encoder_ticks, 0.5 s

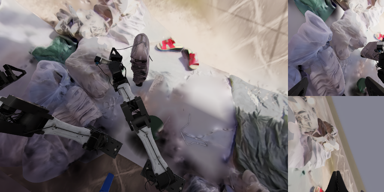R joints 53 167 127 40 14 -70, 479 390 321, 78 63 2, 21 -28 94, 2. L joints 95 116 127 -92 36 40, 69 584 492, 57 16 -81, 68 -65 35, 95. Camera 88 -26 1034, 29 15 -94, 47 -88 0
2652,3944,3498,2505,2211,1248,2,3123,3372,3487,1001,2454,2500,95

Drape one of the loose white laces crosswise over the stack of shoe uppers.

2654,3960,3519,2526,2226,1246,0,3123,3372,3487,1001,2454,2500,95
